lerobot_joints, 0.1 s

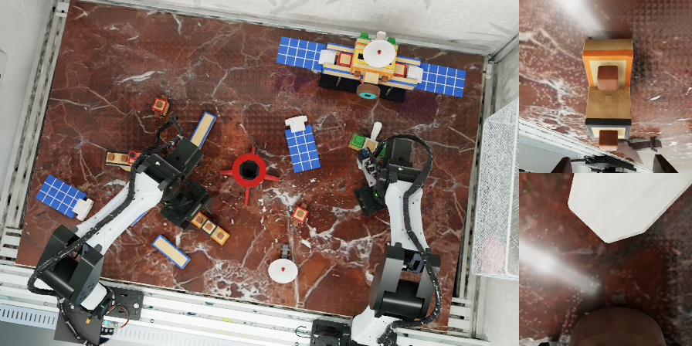R joints -2 112 73 -52 0 -34, 340 -316 16, -2 1 -100, 53 -85 -2, 69. L joints -28 102 69 -62 31 -87, 222 91 81, -30 -42 -86, 87 -50 -6, 46. Camera 126 -62 1361, 17 3 -98, 15 -99 0
{"right_j1.pos": -2.2, "right_j2.pos": 112.2, "right_j3.pos": 72.5, "right_j4.pos": -51.8, "right_j5.pos": 0.1, "right_j6.pos": -34.0, "right_grip.pos": 73, "left_j1.pos": -27.8, "left_j2.pos": 102.3, "left_j3.pos": 69.5, "left_j4.pos": -62.4, "left_j5.pos": 30.7, "left_j6.pos": -87.3, "left_grip.pos": 49}

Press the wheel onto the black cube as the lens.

{"right_j1.pos": -2.1, "right_j2.pos": 112.1, "right_j3.pos": 72.4, "right_j4.pos": -50.8, "right_j5.pos": 0.6, "right_j6.pos": -33.9, "right_grip.pos": 72, "left_j1.pos": -27.8, "left_j2.pos": 102.3, "left_j3.pos": 69.5, "left_j4.pos": -62.3, "left_j5.pos": 30.7, "left_j6.pos": -87.3, "left_grip.pos": 50}
